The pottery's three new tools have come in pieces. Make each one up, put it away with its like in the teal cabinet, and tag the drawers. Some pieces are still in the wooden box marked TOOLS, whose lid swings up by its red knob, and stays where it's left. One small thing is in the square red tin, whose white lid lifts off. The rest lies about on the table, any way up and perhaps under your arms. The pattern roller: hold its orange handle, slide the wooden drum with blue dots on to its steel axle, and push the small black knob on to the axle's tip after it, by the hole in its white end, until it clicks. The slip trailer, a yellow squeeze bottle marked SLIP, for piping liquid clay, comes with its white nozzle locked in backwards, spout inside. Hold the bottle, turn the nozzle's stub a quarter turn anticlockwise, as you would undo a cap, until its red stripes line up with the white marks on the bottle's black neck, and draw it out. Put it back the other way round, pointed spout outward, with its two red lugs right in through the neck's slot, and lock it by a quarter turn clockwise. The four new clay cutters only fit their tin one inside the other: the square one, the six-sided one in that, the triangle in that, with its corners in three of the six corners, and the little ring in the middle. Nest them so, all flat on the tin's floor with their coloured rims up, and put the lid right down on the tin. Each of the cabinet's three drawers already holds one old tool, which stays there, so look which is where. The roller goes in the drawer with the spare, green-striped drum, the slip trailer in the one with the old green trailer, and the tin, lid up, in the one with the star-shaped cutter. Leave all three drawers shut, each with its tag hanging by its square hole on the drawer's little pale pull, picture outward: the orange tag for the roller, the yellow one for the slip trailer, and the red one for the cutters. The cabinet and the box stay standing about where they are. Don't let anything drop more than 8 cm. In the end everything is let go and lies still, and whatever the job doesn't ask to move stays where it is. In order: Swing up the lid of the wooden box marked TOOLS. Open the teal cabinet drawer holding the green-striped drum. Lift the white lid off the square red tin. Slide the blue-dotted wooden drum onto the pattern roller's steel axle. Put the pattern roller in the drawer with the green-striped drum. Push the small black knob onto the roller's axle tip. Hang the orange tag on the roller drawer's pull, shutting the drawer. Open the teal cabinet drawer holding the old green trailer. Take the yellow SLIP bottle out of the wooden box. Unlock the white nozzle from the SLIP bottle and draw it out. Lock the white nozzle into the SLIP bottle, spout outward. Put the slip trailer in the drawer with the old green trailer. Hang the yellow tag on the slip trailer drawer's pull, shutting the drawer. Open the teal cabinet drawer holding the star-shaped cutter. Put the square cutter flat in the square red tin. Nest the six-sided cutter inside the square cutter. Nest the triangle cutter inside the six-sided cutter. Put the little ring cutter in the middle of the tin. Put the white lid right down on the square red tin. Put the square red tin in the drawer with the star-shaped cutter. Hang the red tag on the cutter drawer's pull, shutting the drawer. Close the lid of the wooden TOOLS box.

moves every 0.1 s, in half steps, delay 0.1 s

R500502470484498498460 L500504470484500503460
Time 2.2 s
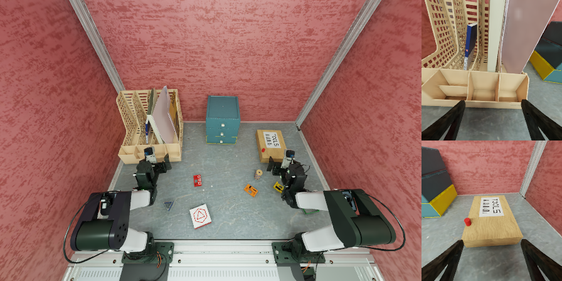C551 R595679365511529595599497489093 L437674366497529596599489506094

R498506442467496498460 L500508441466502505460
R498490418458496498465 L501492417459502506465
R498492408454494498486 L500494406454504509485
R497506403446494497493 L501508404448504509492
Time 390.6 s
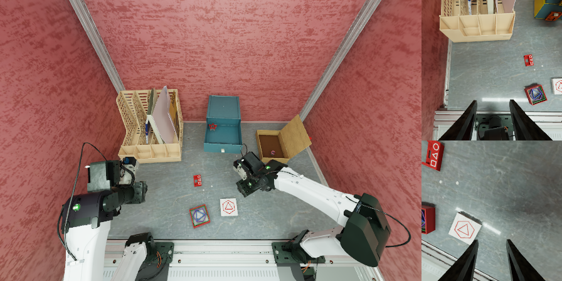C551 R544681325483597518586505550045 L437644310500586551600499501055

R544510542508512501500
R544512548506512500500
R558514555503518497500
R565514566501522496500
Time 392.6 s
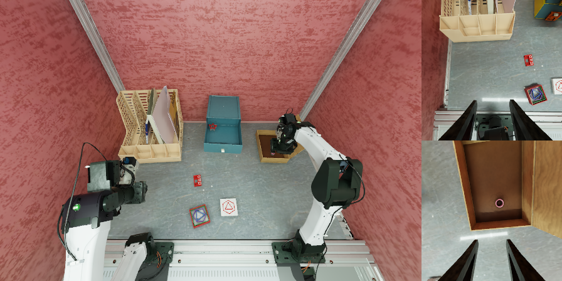C551 R592677373503597523599500487045 L437644310500586551600499501055

R521540523492508497500
R515548516492506497500
R513552517494504498500
R513552517494504498500
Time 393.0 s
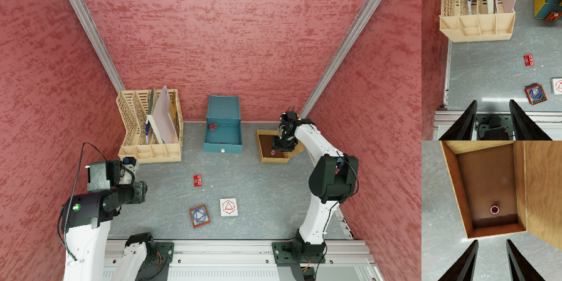C551 R595678376504597522599500483045 L437644310500586551600499501055

R512548519
R513546524
R512546526501504498500
R511542528
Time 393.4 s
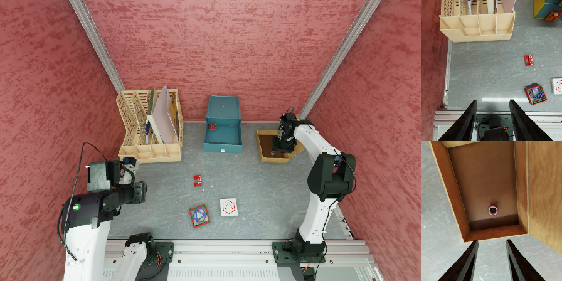C551 R596682376505598519598499481045 L437644310500586551600499501055

R510538525
R508536520
R506534517
R506534517
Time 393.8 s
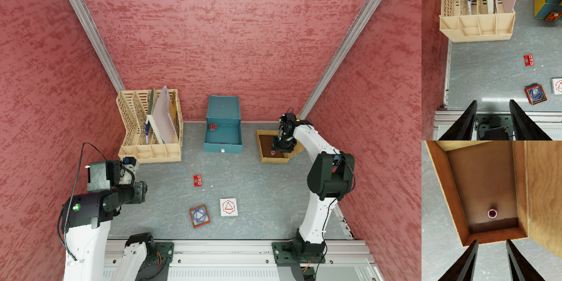C551 R596682378505598520598499481045 L437644310500586551600499501055

R506534517
R505534517
R506528513
R504514508
R502502505
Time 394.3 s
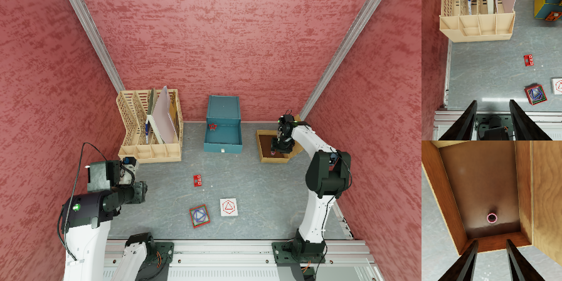C551 R597687379506598519598498480045 L437644310500586551600499501055

hold
hold
hold
hold
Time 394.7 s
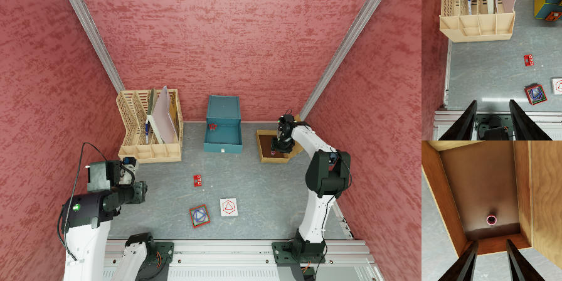C551 R597687380506598520598498480045 L437644310500586551600499501055

R501514509500490500500
R501528520502482501500
R501528520502482501500
R501532520499484502500
R498526516499486502500
R498526518501486503500
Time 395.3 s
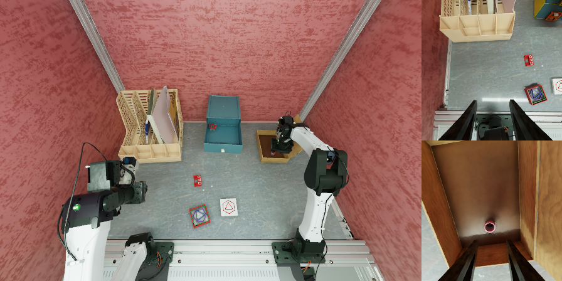C551 R599691382506598520599497485045 L437644310500586551600499501055

R495520513501488503500
R494518511501490503500
R494518511501492504500
R493520508499494504500
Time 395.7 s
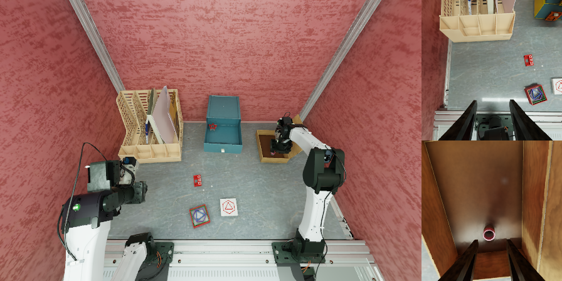C551 R599694384506598521599496488045 L437644310500586551600499501055

R493522508499494504500
R493520508499494504500
R493512508501494504500
R493506508501496504500
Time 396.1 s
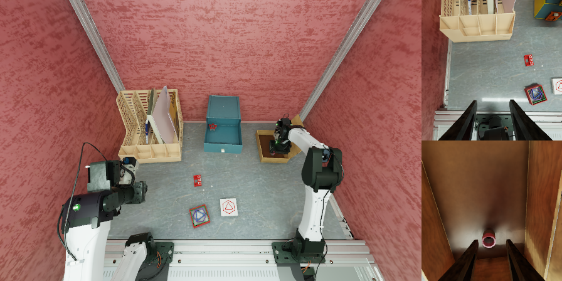C551 R599697384506598519599496488045 L437644310500586551600499501055

R493502506501496504500
R492502504501496504500
R493504502501496504500
R493504502501496504500
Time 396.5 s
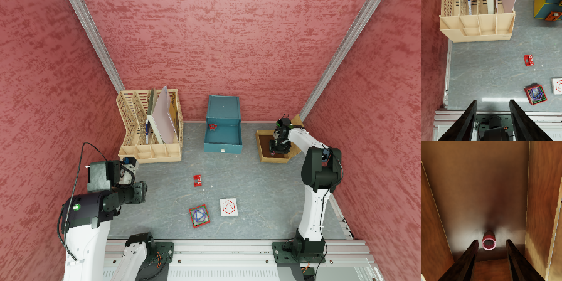C551 R599697385506598520599496488045 L437644310500586551600499501055

R494504500
R494504498
R497504497
R499504497
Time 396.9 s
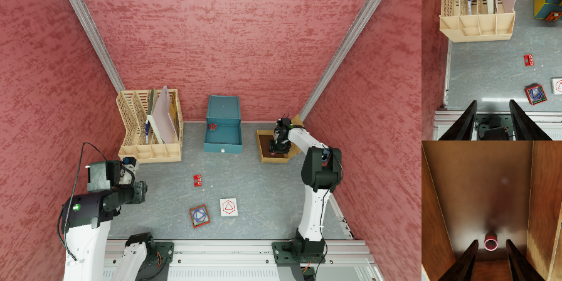C551 R599697386504598521599498490045 L437644310500586551600499501055

R499504496
R499504496
R499504496
R501504496
R501504496
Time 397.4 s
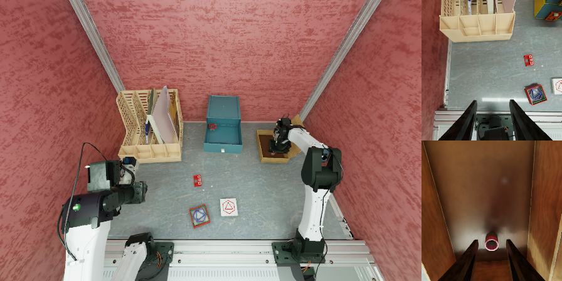C551 R598697386504598521599499490045 L437644310500586551600499501055

hold
hold
hold
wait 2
R500500500500500500460
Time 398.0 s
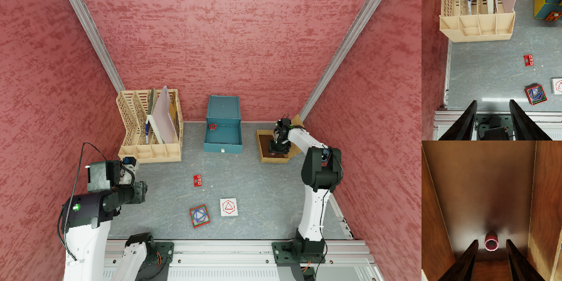C551 R599698385504598520599498490045 L437644310500586551600499501055

R500500500500500500460
R500500500500500500477
R500500500500500500481
R500500500500500500481
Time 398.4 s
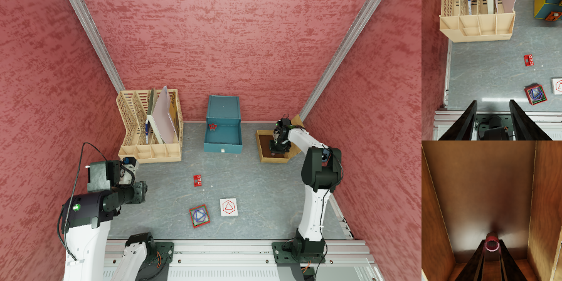C551 R599698385504598520599498490020 L437644310500586551600499501055

R500500500500500500481
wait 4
R498468493498496499490
R495436485496494501490
R488394474506484502490
R482358468521474506490
R478336443530466507490
R482366455526474505490
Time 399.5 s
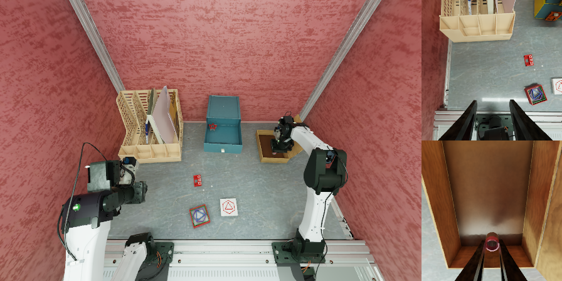C551 R597689381501598521600500497020 L437644310500586551600499501055

R482374451528472506490
R466398434521468506490
R451402407517464506490
R437408415515464506490
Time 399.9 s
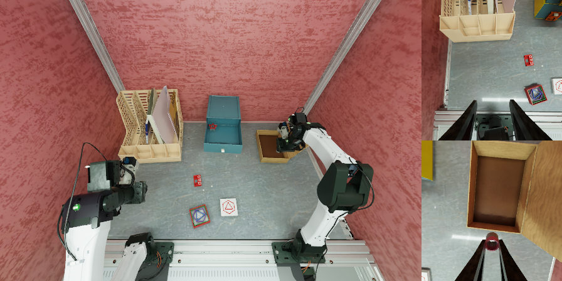C551 R595672372495595531599502511020 L437644310500586551600499501055

R429426425511466506490
R417456429502468505490
R437480445498478506490
R440482444496480505490
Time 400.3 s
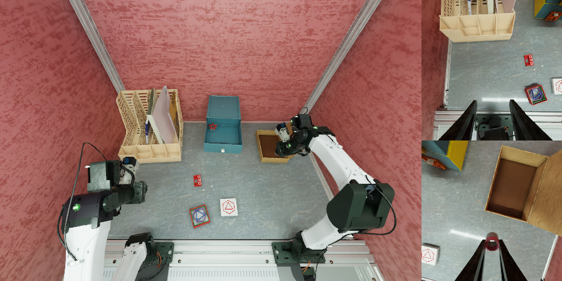C551 R586663361488593534597503526020 L437644310500586551600499501055

R438474441499480504490
R425470432499474504490
R440470444501480504490
R443472445500480506490
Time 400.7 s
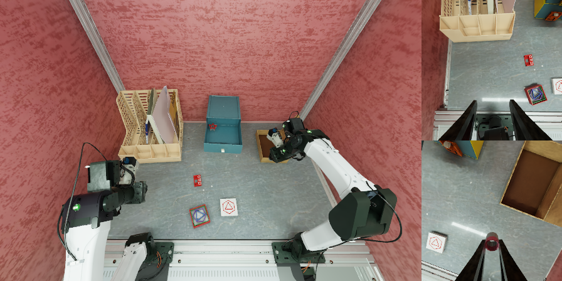C551 R577663354484594530593504536020 L437644310500586551600499501055

R441476440498480506490
R428476429496476505490
R440476442498480506490
R444474443498482506490
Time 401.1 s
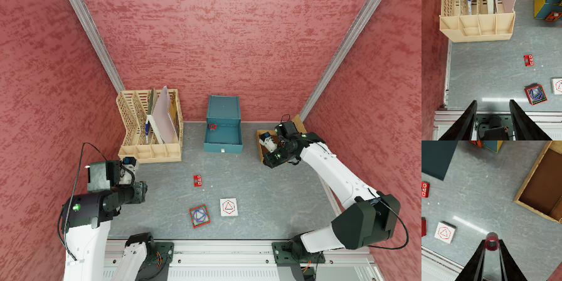C551 R568662347480595526589506546020 L437644310500586551600499501055

R443478441497482503490
R430478430497478503490
R447478440497484503490
R453476442497488503490
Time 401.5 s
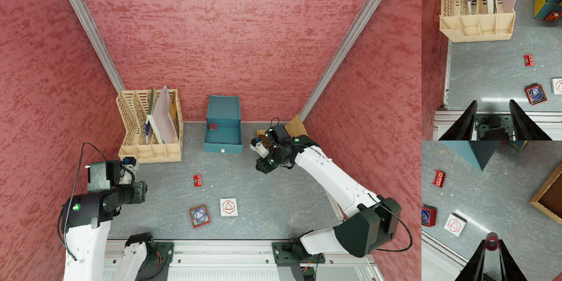C551 R558662339477595521582507557020 L437644310500586551600499501055

R449476441497486503490
R436476432496482505490
R450476443499486504490
R453474447497488503490
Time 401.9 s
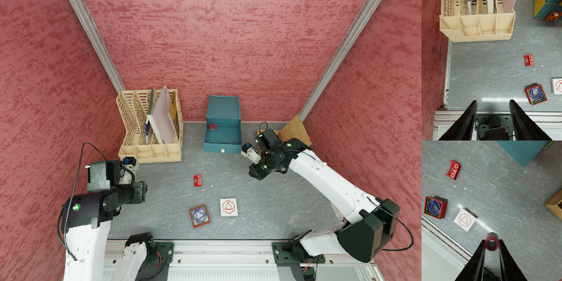C551 R549661332475596516576509565020 L437644310500586551600499501055

R450474443497486503490
R435472434497482503490
R450470452499486504490
R449476460499490504490
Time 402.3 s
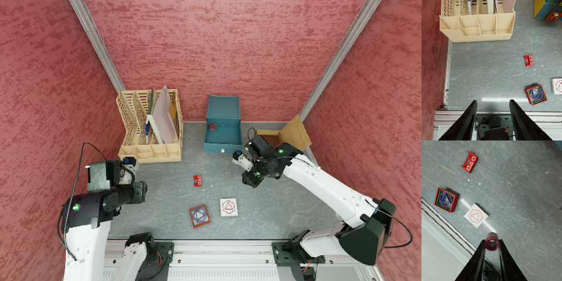C551 R540661323474596510568511572020 L437644310500586551600499501055

R444486460496490501490
R429494450494486498490
R444494460494488498490
R448500466495492496490
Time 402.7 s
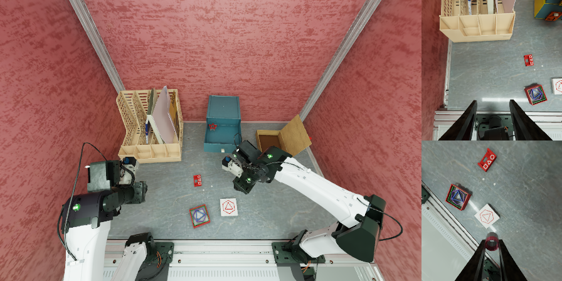C551 R531662317474597505561512578020 L437644310500586551600499501055

R448506468494494493490
R435516463492490493490
R450510469494492493490
R453512470495494492490
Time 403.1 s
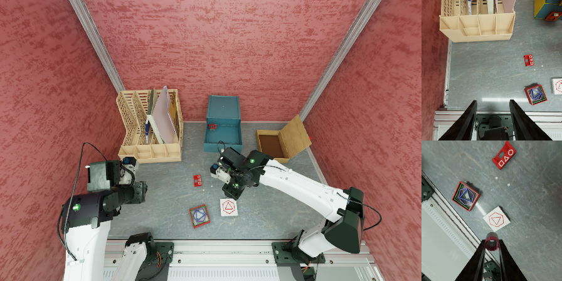C551 R522666311479598499556513582020 L437644310500586551600499501055

R449512471493494491490
R435520463492490486490
R454514468493492489490
R459514468494492487490
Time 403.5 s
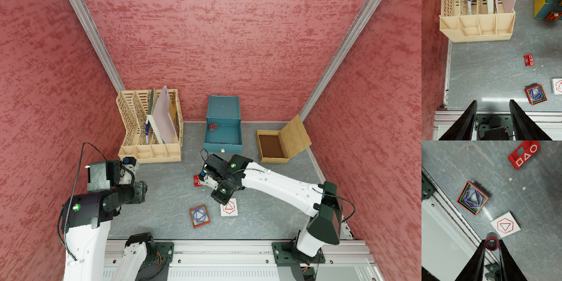C551 R512672307485599493552514584020 L437644310500586551600499501055

R454512468496492488490
R437518464494490487490
R454514468496492488490
R463518474497494490490
